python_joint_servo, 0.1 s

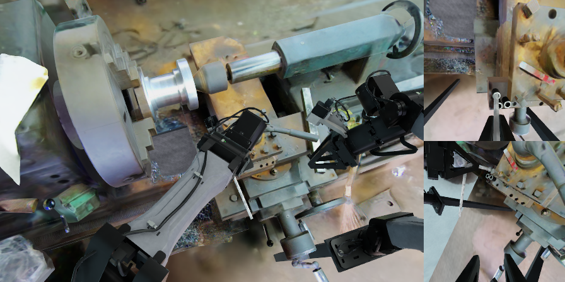R joints -5 75 55 -70 -44 -35, 213 -207 278, 5 70 -71, 51 -63 -59, 29. L joints -52 112 89 -51 -6 -56, 283 -20 216, 25 -15 -96, 5 -99 16, 7. Camera 67 93 893, 39 -12 -91, -30 -95 0
right.servo_j([-0.090, 1.315, 0.967, -1.228, -0.764, -0.606])
right.gripper.move(0.029)
left.servo_j([-0.908, 1.950, 1.551, -0.887, -0.098, -0.971])
left.gripper.move(0.007)

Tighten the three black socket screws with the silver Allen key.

right.gripper.move(0.030)
left.servo_j([-0.878, 1.983, 1.596, -0.977, -0.017, -0.580])
left.gripper.move(0.000)
